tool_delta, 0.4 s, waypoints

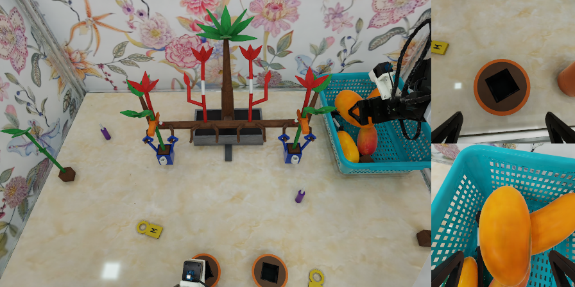R 406 595 545, -18 72 67, 97 1 25, 92. L -66 625 82, 10 72 69, 99 -2 -12, 93. Camera 710, -4 80 59, 100 5 0

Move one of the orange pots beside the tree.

R505496495502502499501 L501498503501501501500
